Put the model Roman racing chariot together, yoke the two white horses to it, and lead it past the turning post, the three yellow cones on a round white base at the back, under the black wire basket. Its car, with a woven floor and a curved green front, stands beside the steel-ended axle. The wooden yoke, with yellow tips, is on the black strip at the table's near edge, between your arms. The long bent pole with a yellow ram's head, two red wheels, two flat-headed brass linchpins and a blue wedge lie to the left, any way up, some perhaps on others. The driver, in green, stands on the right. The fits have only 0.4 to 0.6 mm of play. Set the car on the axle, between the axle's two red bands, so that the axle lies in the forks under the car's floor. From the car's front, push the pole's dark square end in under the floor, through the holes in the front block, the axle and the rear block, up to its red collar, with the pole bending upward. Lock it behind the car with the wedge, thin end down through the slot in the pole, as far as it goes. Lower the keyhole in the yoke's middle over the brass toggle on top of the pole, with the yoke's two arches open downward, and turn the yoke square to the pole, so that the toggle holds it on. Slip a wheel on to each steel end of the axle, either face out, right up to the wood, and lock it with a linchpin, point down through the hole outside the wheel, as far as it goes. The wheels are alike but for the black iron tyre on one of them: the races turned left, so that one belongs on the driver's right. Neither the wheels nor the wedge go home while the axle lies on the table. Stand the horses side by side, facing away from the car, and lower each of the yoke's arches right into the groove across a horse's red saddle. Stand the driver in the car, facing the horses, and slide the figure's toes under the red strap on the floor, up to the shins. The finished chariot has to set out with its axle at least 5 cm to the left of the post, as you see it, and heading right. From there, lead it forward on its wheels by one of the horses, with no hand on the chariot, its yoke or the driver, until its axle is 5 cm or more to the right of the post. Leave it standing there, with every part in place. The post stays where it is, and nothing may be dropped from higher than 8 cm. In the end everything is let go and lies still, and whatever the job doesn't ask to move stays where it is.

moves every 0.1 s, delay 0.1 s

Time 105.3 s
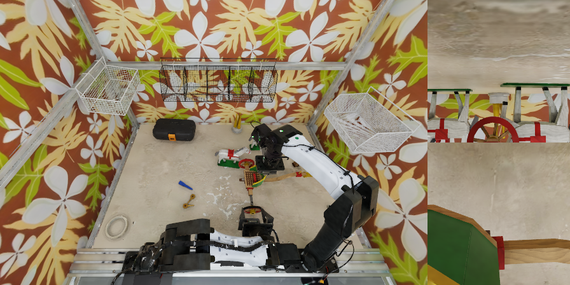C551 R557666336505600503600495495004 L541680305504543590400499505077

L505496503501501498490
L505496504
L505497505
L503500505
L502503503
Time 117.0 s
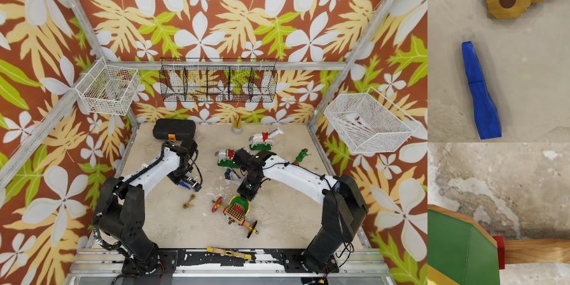C551 R534685316484597482559524577004 L462685344481597517433500426041

hold
L500509504501492499500
L500519508502484497500
L499527509501481497500
L498530509501481497500
L498526505501487497500
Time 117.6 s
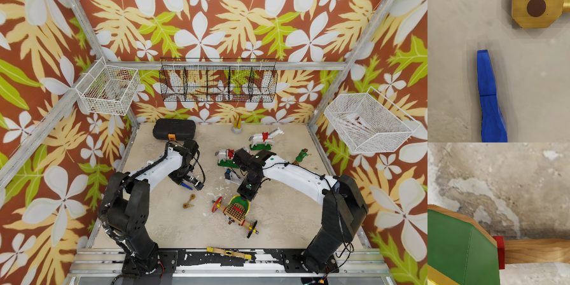C551 R534685316484597482559524577004 L463690346480597515441500420041

L496522502501492498500
L495519500501495498500
L496519500500497499500
L495520500
L495521499
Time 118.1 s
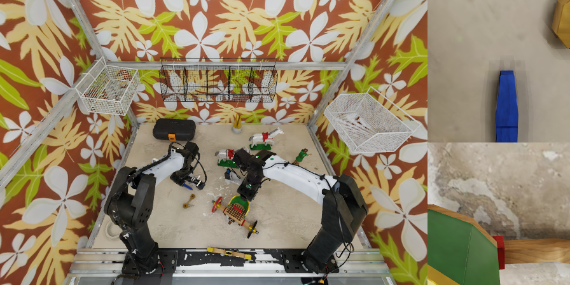C551 R534685316484597482559524577004 L463697347481597514446502416041

L494519496
L494516494498498500500
L495512495
L495509496
L495507496
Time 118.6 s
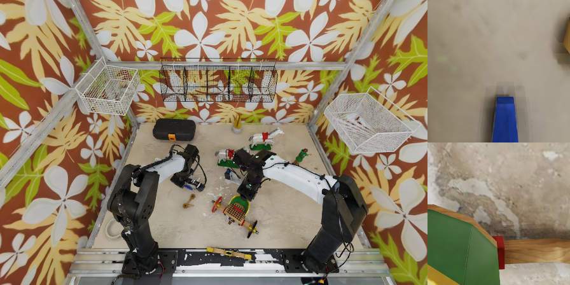C551 R534685316484597482559524577004 L462701347480597514446501416040

L495506495
L495506495
L495506495
L496504496499499500460
L498503497499499500460
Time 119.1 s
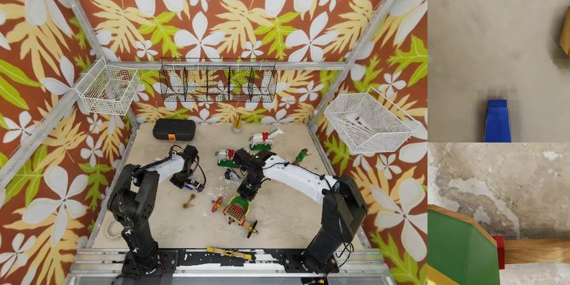C551 R534685316484597482559524577004 L461702346480597513447500415029

L500501498499500500484
L499501496498500500485
L499501496498500500485
L499501496499500500485
L499501496
L499501496
L499501496
L499501496
L499501496
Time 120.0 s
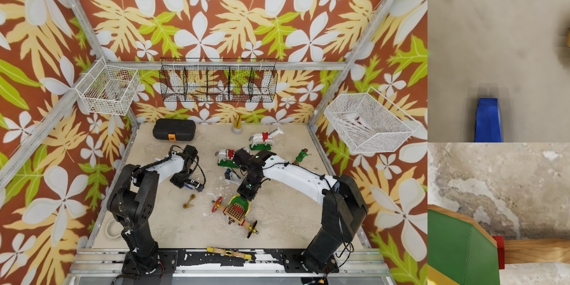C551 R534685316484597482559524577004 L461702347481597514447501415016

L499501496
L499501497
L499501497
L499501497
L499501497
L499501497
L499501497
L499501497
L498491493497498501490
L497480490496496501490
L498474490498486500490
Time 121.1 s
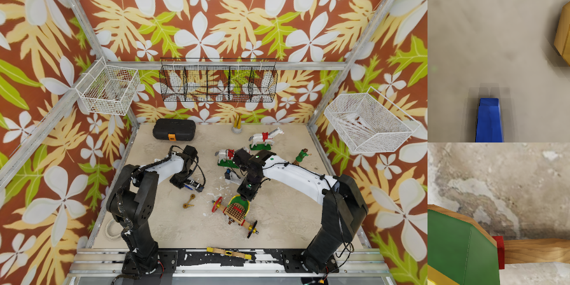C551 R534685316484597482559524577004 L460702345480597511448499415016

L501468499503476499490
L504472508509464499490
L506479511512455500490
L506487509512453501490
L506492507510453503490
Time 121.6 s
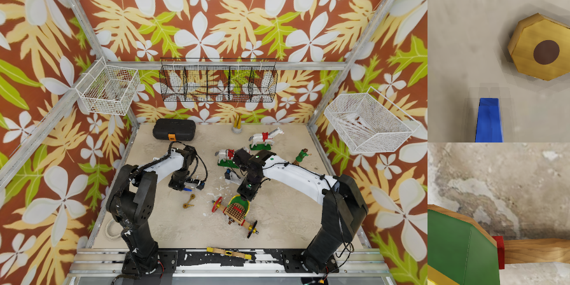C551 R534685316484597482559524577004 L458698337476597496479491403016

L507496511510459503490
L508498513510464503490
L508502519511478502490
L509505524512489500490
L509507525511497499490
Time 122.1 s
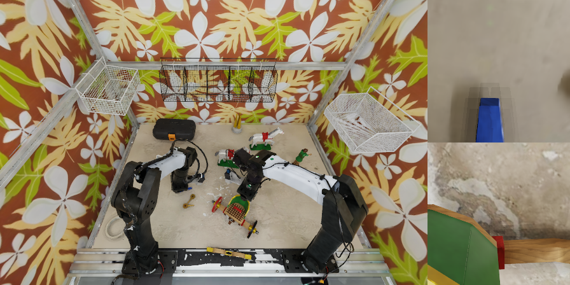C551 R534685316484597482559524577004 L458700334474596486523492403016

L508507523510501499490
L507505521509501499490
L507502520509501499490
L507502520509501499490
L507502520509501499490
L507502520509501499490
L507502520509501499490
L506502520508501499490
L506501519508501499490
L506501518507501499490
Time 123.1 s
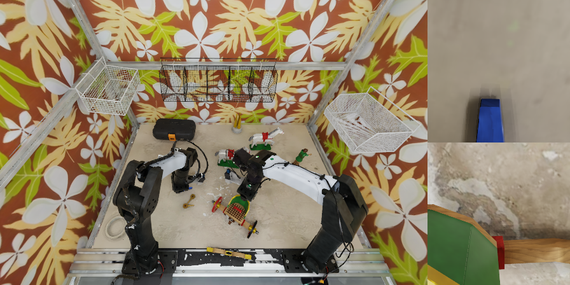C551 R534685316484597482559524577004 L458702335474596487524494403016

L506501517507501499490
L505501515506500499490
L503500511504500499490
L502500509503500499490
L501500506
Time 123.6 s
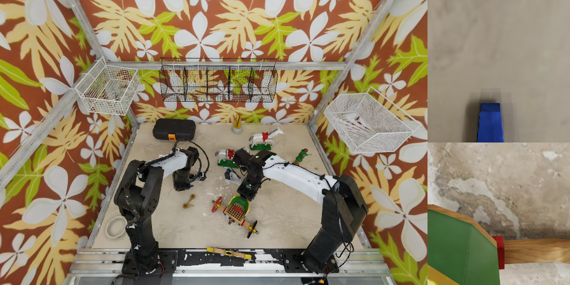C551 R534685316484597482559524577004 L459702338474596492523498403016

L501500505
L501500504
L500500502
hold
hold
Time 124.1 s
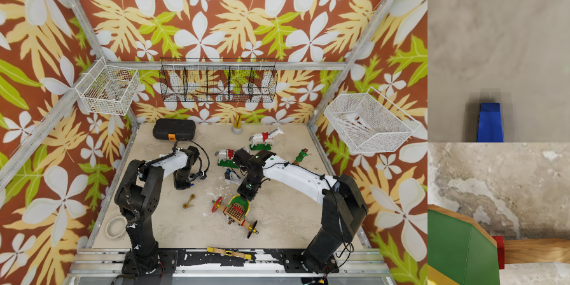C551 R534685316484597482559524577004 L460702339474596494523500403016

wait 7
L501499498500500500520
L501499498500500500520
L500499499500500500517
L498500499
L498500498
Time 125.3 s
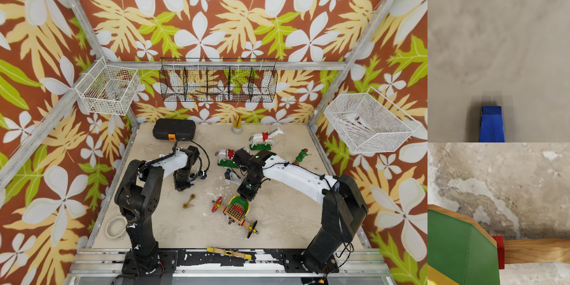C551 R534685316484597482559524577004 L460702340475597494523500403035

L499500498
L499487494497501499500
L499475491495501497500
L501469496497503485500
L501464500499504473500
L494468504506504461500
L491475505511505454500
L488483500517506455500
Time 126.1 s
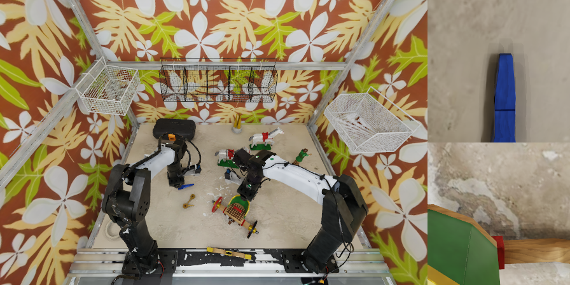C551 R534685316484597482559524577004 L457696341501600495523495403035

L489484500521507458500
L492486496517504471500
L493487495512501483500
L499489496507501491500
L504490497504502495500
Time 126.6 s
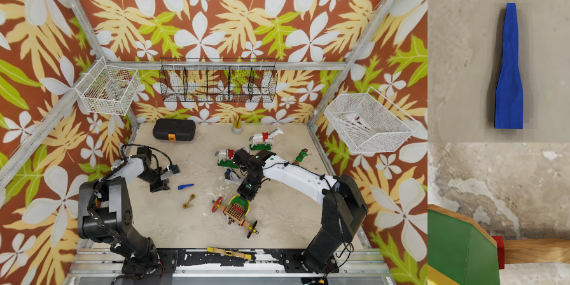C551 R534685316484597482559524577004 L448696339537592508525499403035

L505489498503502497500
L503490498502501497500
L503490497
L503490497
L502491497
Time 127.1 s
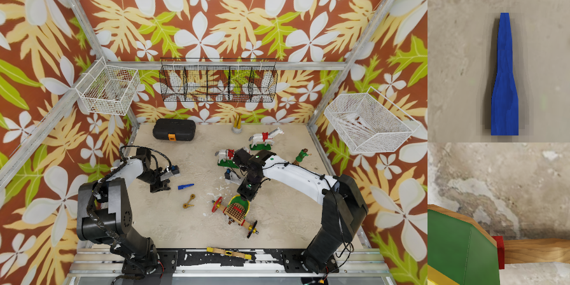C551 R534685316484597482559524577004 L449695339540591510523500403035

L502494497
L501498497
hold
hold
hold
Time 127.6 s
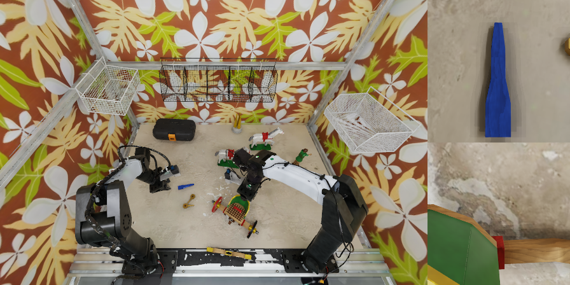C551 R534685316484597482559524577004 L450693338542590510523500403035

hold
hold
L507498504504501491500
L514496506507502482500
L518496507508502476500
L520498506508502474500
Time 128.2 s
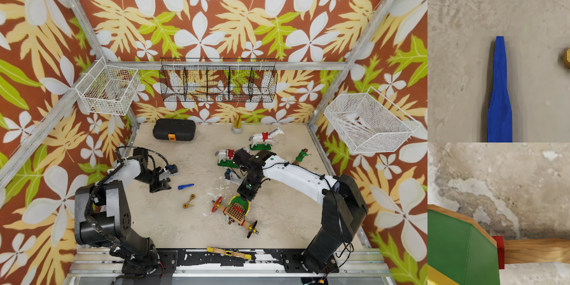C551 R534685316484597482559524577004 L451692339550586513523501403035

L519501505508502474500
L518502504509502474500
L515503505509502476500
L514504505509501478500
L512509505506500484500
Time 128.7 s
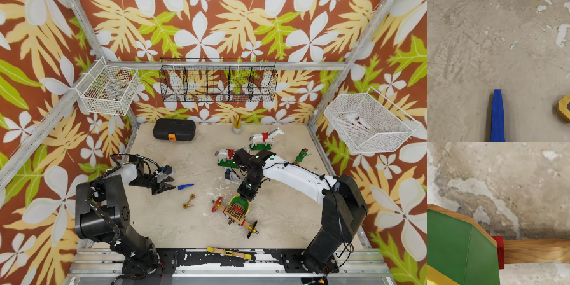C551 R534685316484597482559524577004 L456692339573566519523502403035

L512514503504500489500
L510517504502500494500
L510520504500500497500
L510520503
L511520502
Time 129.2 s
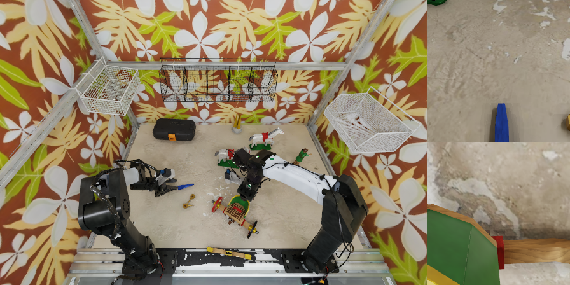C551 R534685316484597482559524577004 L459696341579558522524504403035

L511518499497500498500
L510517496495500498500
L508513496495500498500
L506510496496500498500
L504508497497500499500
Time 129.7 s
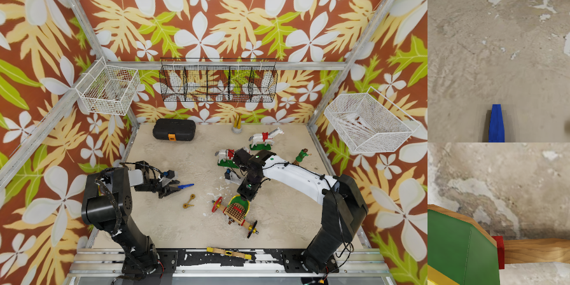C551 R534685316484597482559524577004 L461700340579558521523503403035

L504507497497500499500
L504507496496500499500
L504507496496500498500
L503507496497500499465
L502505497498500499465
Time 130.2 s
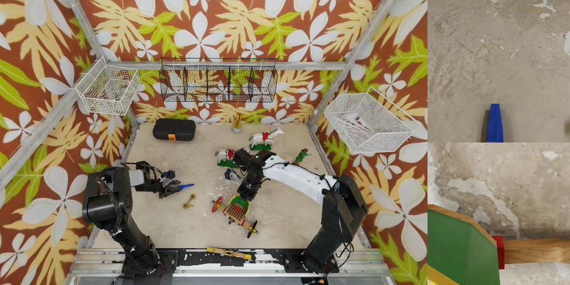C551 R534685316484597482559524577004 L462701340579558520523502403025

L502501499499500499486
L501501500499500500486
L501501500499500500486
hold
hold
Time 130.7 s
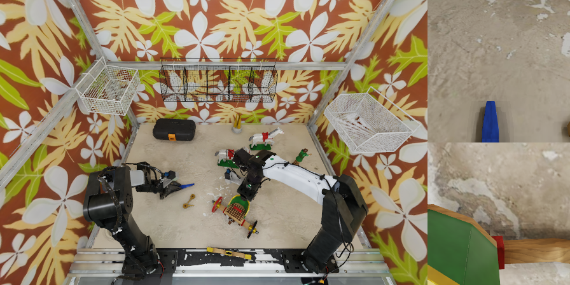C551 R534685316484597482559524577004 L462702340580557519523500403016

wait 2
R500500500501500500529 L501489495496499500490
R500500500501500500529 L502476491492499498490
R505488496498499499520 L505464489485496498490
R511476492495498498500 L507454492482493498490
R509464494495495502500 L514455491473488499490
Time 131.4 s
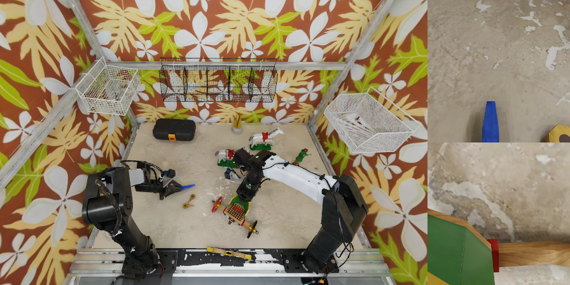C551 R535685317485597483559523578032 L464697337581557515525490404016

R504457497497491508500 L521461487463484500490
R499463491500480520500 L525468483457482501490
R495469484502471531500 L525469482454480502490
R497474477505467537500 L524470482454479505490
R496476476508466539500 L524471483454479507490
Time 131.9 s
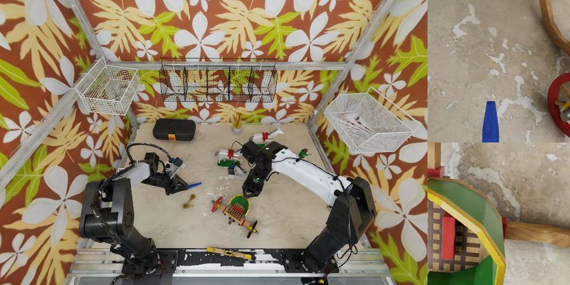C551 R537676318473594480543530585032 L474685332580561500538450422016

R495478477512468540500 L524472483455479510490
R494478478515469541500 L524473482456478512490
R495478478519471541500 L523474482457477514490
R495476479522472541500 L523474482458477516490
R496477480523475538500 L523475482459477519490
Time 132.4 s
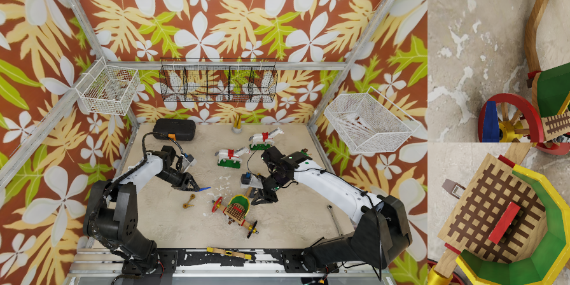C551 R541673310444580479500526597032 L487677325573565481558425469016

R497478480523478536500 L524477483460476521490
R498483483515486526500 L524481482461475524490
R499487486508492517500 L523485482461475526490
R497488491504496511500 L522487483462474528490
R496489493502497508500 L522487484464473530490
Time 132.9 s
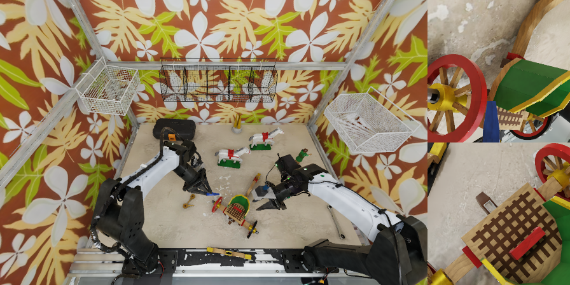C551 R543671305427566482479504598032 L500669317562570464578440517016

R496488494501498507500 L522488483466472532490
R496488494500498506500 L522488482468472534490
R496488494500499506500 L521489483471471535490
R496489494500499506500 L521491483472471537490
R497490495500499505500 L520493483475470538490
